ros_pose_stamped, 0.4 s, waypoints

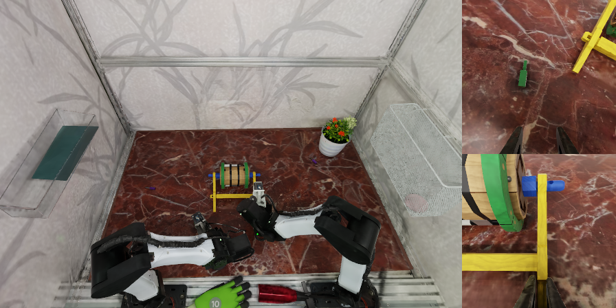R 323 -44 29, 81 1 -58, 1 -100 1, 10. L 185 140 52, 64 23 -73, 47 -87 14, 34. Camera -124 66 885, 63 -1 -78, -1 -100 1
right_pose: {position: {x: 0.3232, y: -0.0440, z: 0.0289}, orientation: {x: -0.890, y: -0.007, z: -0.456, w: 0.000}}
right_gripper: {position: 0.0102}
left_pose: {position: {x: 0.1848, y: 0.1398, z: 0.0521}, orientation: {x: -0.895, y: -0.254, z: -0.366, w: 0.026}}
left_gripper: {position: 0.0339}

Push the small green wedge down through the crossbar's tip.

right_pose: {position: {x: 0.3227, y: -0.0469, z: 0.0272}, orientation: {x: -0.891, y: -0.006, z: -0.454, w: -0.005}}
right_gripper: {position: 0.0000}
left_pose: {position: {x: 0.1886, y: 0.1609, z: 0.0459}, orientation: {x: -0.864, y: -0.191, z: -0.457, w: 0.088}}
